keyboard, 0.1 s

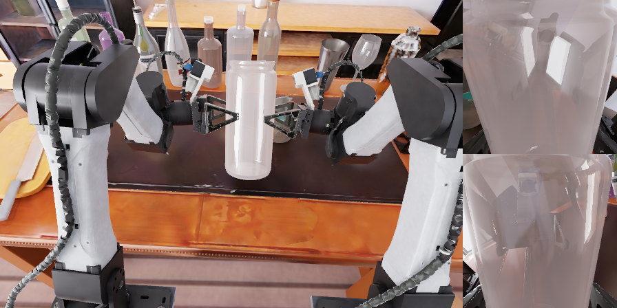R 95 370 463, -99 -2 14, 12 46 88, 91. L 12 367 469, 100 -2 3, 2 -44 -90, 91. Camera 531, 2 74 68, 100 -2 0

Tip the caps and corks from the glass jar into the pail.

R> a3 f1 w1 i4 x3 L> a2 f1 w1 i4 x12
